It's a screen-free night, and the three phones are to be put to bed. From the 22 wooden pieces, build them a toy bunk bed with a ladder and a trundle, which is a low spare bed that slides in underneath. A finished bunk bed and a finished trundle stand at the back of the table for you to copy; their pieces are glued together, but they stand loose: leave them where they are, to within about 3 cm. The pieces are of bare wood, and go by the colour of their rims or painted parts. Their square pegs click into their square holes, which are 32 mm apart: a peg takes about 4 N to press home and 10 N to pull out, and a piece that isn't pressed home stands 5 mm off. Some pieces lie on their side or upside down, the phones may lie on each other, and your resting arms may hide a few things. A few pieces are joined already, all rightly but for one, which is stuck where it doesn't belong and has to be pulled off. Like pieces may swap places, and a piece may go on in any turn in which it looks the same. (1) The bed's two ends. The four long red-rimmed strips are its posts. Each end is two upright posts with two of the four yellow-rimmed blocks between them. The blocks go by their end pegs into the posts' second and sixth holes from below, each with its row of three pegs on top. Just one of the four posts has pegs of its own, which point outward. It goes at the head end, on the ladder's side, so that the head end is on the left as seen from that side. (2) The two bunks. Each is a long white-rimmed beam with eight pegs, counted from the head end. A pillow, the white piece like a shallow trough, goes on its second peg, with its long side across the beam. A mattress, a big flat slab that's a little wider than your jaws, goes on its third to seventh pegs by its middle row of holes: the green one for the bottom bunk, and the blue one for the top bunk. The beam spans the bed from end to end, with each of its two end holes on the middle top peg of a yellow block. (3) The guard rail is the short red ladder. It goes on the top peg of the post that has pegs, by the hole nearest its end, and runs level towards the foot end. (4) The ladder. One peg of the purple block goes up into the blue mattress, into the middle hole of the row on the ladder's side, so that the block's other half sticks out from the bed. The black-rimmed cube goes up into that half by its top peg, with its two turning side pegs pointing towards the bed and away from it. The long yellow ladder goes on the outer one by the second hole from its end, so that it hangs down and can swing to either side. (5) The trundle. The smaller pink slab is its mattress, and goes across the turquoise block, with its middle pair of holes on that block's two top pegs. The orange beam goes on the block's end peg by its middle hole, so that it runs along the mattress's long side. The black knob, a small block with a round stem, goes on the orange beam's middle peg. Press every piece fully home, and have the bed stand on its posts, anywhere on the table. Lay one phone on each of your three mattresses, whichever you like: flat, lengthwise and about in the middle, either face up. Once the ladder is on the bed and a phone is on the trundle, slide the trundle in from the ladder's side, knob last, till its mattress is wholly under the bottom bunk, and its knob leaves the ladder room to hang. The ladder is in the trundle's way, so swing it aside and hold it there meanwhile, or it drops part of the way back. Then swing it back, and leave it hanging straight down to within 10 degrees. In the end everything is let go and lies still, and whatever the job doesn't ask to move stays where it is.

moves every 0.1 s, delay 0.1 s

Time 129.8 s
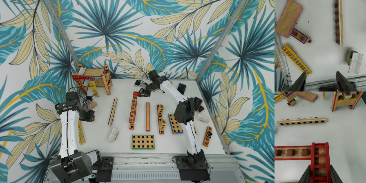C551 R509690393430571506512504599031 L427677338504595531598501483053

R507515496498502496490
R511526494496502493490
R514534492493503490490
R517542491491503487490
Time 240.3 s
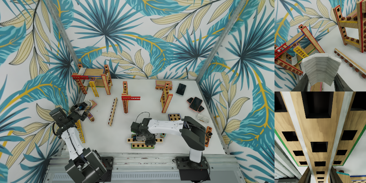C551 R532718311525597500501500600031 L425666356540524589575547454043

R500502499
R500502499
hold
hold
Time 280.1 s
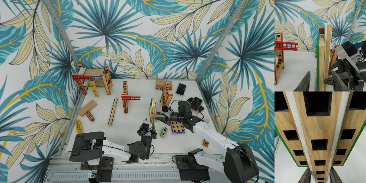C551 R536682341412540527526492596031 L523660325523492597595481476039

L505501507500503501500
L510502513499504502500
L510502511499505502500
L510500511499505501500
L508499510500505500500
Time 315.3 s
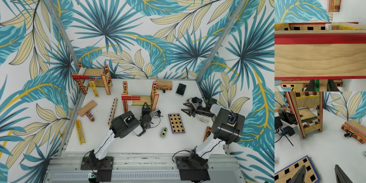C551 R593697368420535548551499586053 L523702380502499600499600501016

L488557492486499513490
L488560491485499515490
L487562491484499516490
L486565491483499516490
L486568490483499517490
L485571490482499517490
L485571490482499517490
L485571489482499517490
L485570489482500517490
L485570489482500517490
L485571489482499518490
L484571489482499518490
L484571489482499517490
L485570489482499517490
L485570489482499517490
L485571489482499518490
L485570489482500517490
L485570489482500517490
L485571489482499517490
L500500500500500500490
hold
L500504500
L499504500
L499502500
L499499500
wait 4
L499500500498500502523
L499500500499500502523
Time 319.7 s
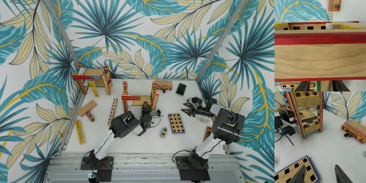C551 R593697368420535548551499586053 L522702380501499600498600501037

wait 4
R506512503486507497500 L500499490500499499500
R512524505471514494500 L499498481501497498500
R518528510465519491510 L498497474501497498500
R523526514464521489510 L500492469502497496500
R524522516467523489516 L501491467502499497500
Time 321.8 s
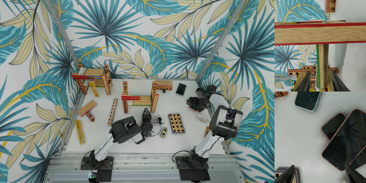C551 R622706380490592538597517483092 L522702366501500600498600500037

R537497512495540486500
R536492516499538487500
R536487521504535487500
R535493528506528488500
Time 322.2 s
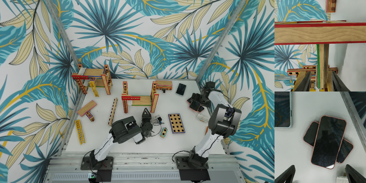C551 R631703384512593535587507451092 L522702365501500600499600500037

R533502531508522490500
R523522524503514493500
R513537513499509495500
R508529508498505496500
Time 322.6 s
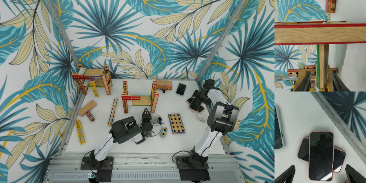C551 R637707389522591534578504438092 L522702365501500600499600500037

R506518506499504496500
R505509506501503496500
R504507506501502496500
R504507506501502496500
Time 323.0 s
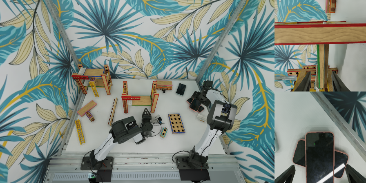C551 R638709390523591533577504437092 L522702365501500600499600500037

R503508505500502496500
R503508503499501497500
R502508501
R502505500
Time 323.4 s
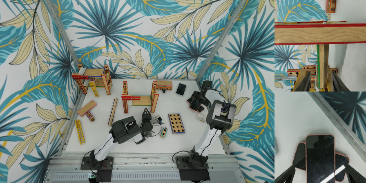C551 R638711391526591533577501436092 L522702365501500600499600500037

hold
hold
hold
hold
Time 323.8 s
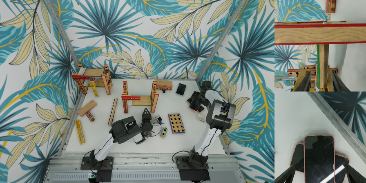C551 R639711391527591533577501436092 L522702365501500600499600500037

R502504505502500499500
R505509510503500499500
R505509509503500499500
R505512508
R505511507
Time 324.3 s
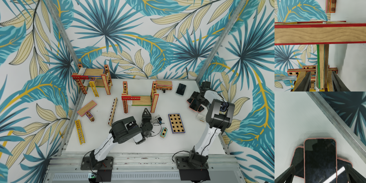C551 R639715393527590534577501436092 L522702365501500600499600500037

R505510507
R504510504
R504509502
R504508501
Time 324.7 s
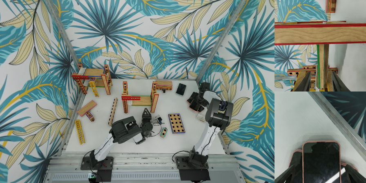C551 R640718394527590535577501436092 L522702365501500600499600500037

R504508501500500500500
R504509501
R503507500499500500500
R503503500
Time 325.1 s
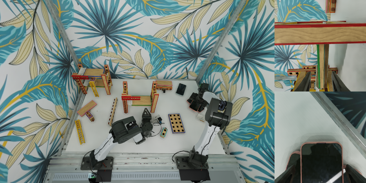C551 R640721395527590534577501436092 L522702365501500600499600500037

R503500500
R504499500
R504499500
R504499500
R503499501
R501499501500499500460
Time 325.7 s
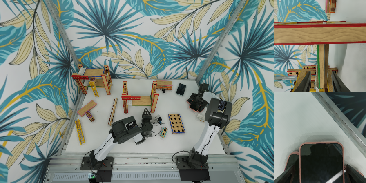C551 R640721395527590534577501436092 L522702365501500600499600500037

R501499501500499500460
R500500502500499501460
R498500502500499501460
R498499502500499501460
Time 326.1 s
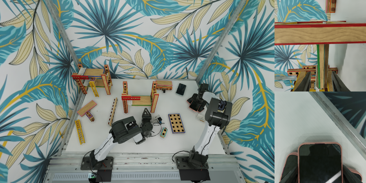C551 R641721394528590533576500435074 L522702365501500600499600500037

R499500502501499501460
R499499502
R499499502
R499499502
R499499502
R499500502
hold
R499499502
hold
hold
R499499502
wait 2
R499493498499500501490 L502511503492505511500
R498485495497499502490 L504521506484510521500
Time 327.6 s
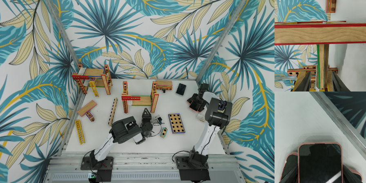C551 R641721394527590533577500436074 L523702365502501600497600499037

R498477497 L498524506479511525500
R500470497498499499490 L492527505477511525500
R498467499499497498490 L479532500474509524500
R494466499500495498490 L472536494471509524500
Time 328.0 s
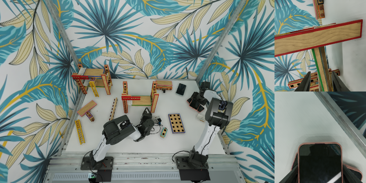C551 R639717396522591534579504439074 L522703366511518598477596484037

R487456507503491497490 L461538483467508523500
R480446515507488497490 L453539473463507522500
R470435522510484496490 L440540462459504521500
R463428525513482496490 L431541454456500519500
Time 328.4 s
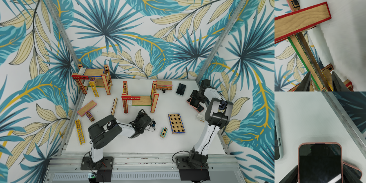C551 R634711401516591539585507448074 L512707362512546588459583462037

R459424523514481496490 L419537449454494516500
R459422520515480496490 L412533446454488513500
R459423517515480495490 L414523449457481506500
R458425514515480495490 L419514451461477501500
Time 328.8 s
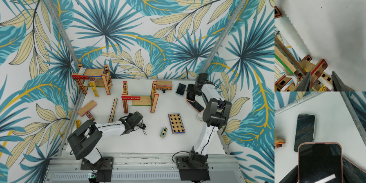C551 R621696410506585552594512469074 L489710353501575566458561432037

R456425511516480495490 L430506456466473495500
R454424508516480496490 L439498461470470492500
R453423505517479496490 L450491468475468489500
R453421504518479496490 L457485475479467487500
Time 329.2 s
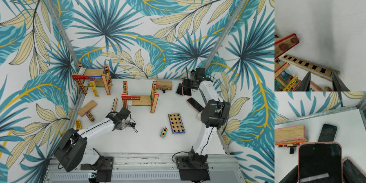C551 R607684416494579561599513492074 L468708346491589544486543411037

R452421500518479496490 L462482480483466485500
R452421497519480496490 L465481483486465484500
R450422493519480496490 L468480486488465484500
R449423490519479496490 L470479489490465483500
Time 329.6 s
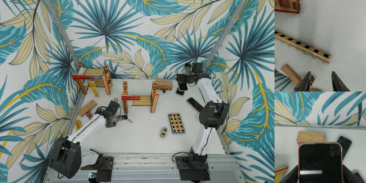C551 R591670419481571568598512516074 L456701344492594533526534410037

R449423488520479496490 L472478489491464483500
R449423486520479496490 L473477489492464482500
R449425482520480497490 L474476487493465482500
R448425480520480497490 L475475486493465482500
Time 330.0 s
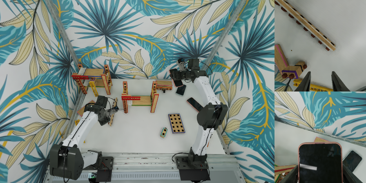C551 R575657419466562571592506539074 L445694345496596529562525426037

R448428477520479497490 L476475484494465482500
R448429474521479497490 L478474483495465481500
R448433472520479498490 L478474482496465482500
R448438470519480498490 L478473483498466482500
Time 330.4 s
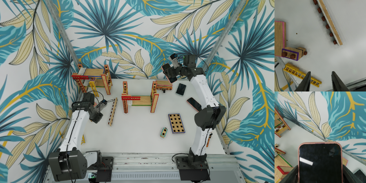C551 R557645416450553569580497560074 L434686342500596529588514454037

R448438468520480499490 L480475485499472486500
R448442468520479499490 L482478487500477489500
R448449466518479499490 L492486490499486492500
R449452465518479498490 L499493492498493494500
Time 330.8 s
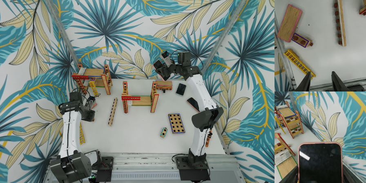C551 R539632409435543563564486576074 L427678340500594534598507479037

R466467475513486499490 L503497494497497495500
R483484485507493499490 L503498495497498496500
R498495495 L502498495497498496500
R503496498 L502498496497499496500
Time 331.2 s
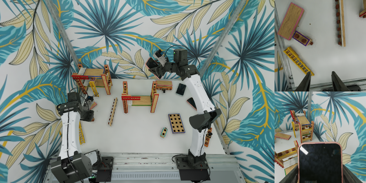C551 R529625403426537557552478582074 L427678339502594533598505481037

R504496499 L501499497498499497500
R504496499 L501501498498500498500
R504493499 L501502499
R504491499502502500490
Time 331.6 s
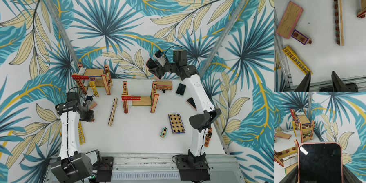C551 R529627403427538556552478582074 L428678338504595531598502481037

R504490499502502500490
R503490498
R503490497
R502491497
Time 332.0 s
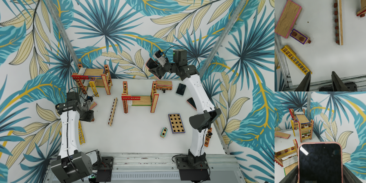C551 R529626403428538558553478582074 L428678338504595531598502481037

R501492497
R501492497
R501493497
R501496498
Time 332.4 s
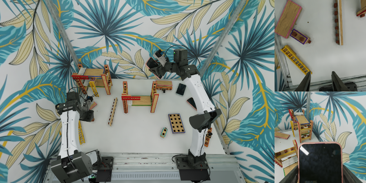C551 R530625403428537558554477581074 L428678338504595531598502481037

R500499498
R483494488504493499490
R464489478507486498490
R449489471510480497490
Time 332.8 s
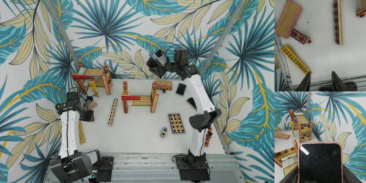C551 R528623401427537558552475582074 L428678338504595531598502481037

R436494468512476496490
R438524477506476493490
R444553488499479489490
R456575499493483485490
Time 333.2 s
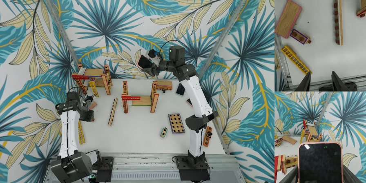C551 R511615390416530545532460586074 L428678338504595531598502481037

R463580503492486484490
R472579504491488485490
R479577504490489485490
R486576506489491486490
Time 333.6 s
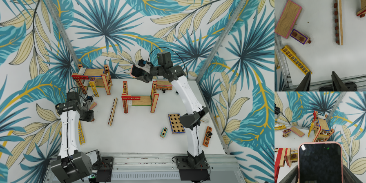C551 R504633390417544534518462591074 L428678338504595531598502481037

R490578508488492487490
R493575505488493488490
R495569504488494489490
R496565504489495489490
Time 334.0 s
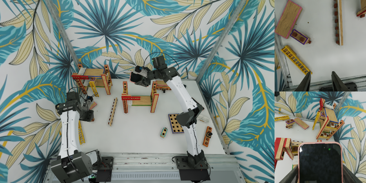C551 R503647392420554528510466594074 L428678339504595531598502481037

R496564504489495489490
R497563503489496489490
R499560503490496489490
R501559501491497489490
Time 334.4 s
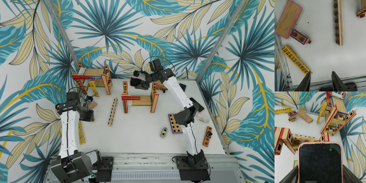C551 R503658393424561522505471596074 L428678339504595531598502481037

R501559501491497488490
R502562501491497487490
R502561501491498487490
R502563501492499486490
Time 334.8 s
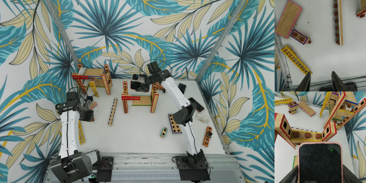C551 R504667393429568519501474596074 L428678339504595531598502481037

R502562502493500485490
R500562500493500484490
R498563497493500484490
R498560492492501484490
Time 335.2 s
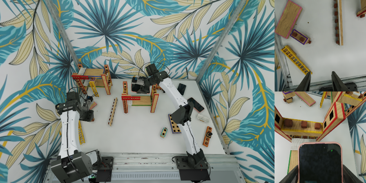C551 R505677396437575521501474597074 L428678339504595531598502481037

R501554488491502484490
R506548485490504484490
R510544482489505484490
R513542476487505484490
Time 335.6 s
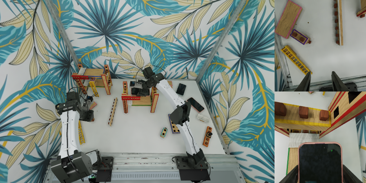C551 R506685394447583520500477597074 L428678339504595531598502481037

R513533471487504486490
R509519475490503491490
R506508480493502494490
R503502486496501497490
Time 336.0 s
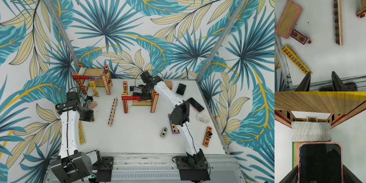C551 R509692389456588515501484599074 L428678339504595531598502481037

R503504488496501497490
R502508488495500497490
R501509488495500497490
R501509489495500497490
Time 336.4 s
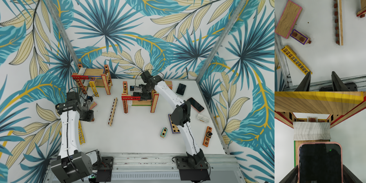C551 R509691389456589516502483599074 L428678339504595531598502481037

R502508491495500498490
R502504494497500499490
R502503498
hold
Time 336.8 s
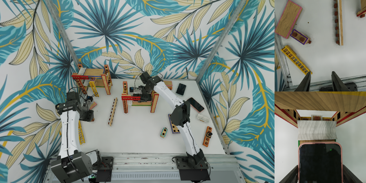C551 R509694386459590512502488599074 L428678339504595531598502481037

R500497501
R500497501
R500497501
R500497501
R499497501
R500497501
R499498501
R499498501
R499498501
R500499502
R499502504501500500490
R499505506502501499490
R497508506
R497511507
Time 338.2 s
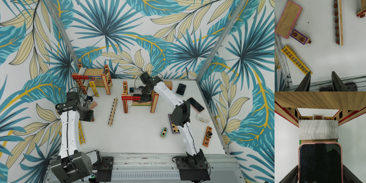C551 R509693386458590512501487599074 L428678339504595531598502481037

R498512506
R500515504
R502519501499501497490
R503521499498501496490
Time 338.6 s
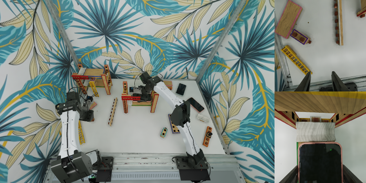C551 R508695387457590513502487599074 L428678339504595531598502481037

R504516499499501497490
R502510501
R502507501
R501504502
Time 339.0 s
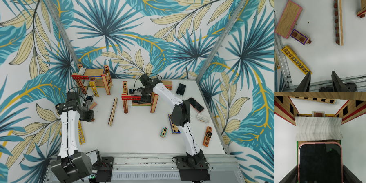C551 R509698386459590511502488599074 L428678339504595531598502481037

R502503502
R502504501
R502505501
R502505501
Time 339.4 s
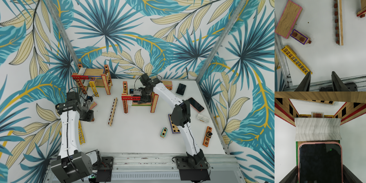C551 R509698386458590512502488599074 L428678339504595531598502481037

R502504501
R501504500
R500503500
hold
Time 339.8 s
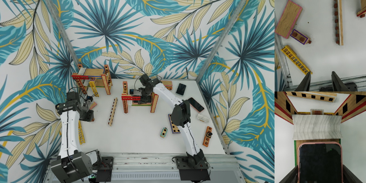C551 R510699387460591512502488599074 L428678339504595531598502481037

hold
hold
R499499500500499500520
R499499500500499500520
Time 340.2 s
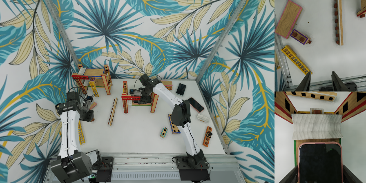C551 R510699387460591512502487599075 L428678339504595531598502481037

R499499500500499500518
R500502499
R500504498
R501505497
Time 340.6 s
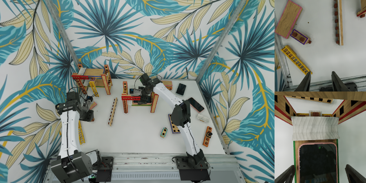C551 R509697387459590514503486599092 L428678339504595531598502481037

R501505498
R501506497
R500506498
R500505498
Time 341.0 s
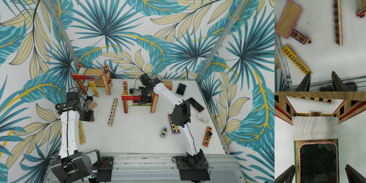C551 R510697387459590513503486599092 L428678339504595531598502481037

R500505499
R500505499
R499504499
R499504500
R499504500
R499504500
R499504500
R499504500
R499504500
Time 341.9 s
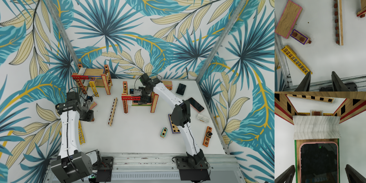C551 R510698387460591513502487599092 L428678339504595531598502481037

R499503500
R500501500
hold
hold
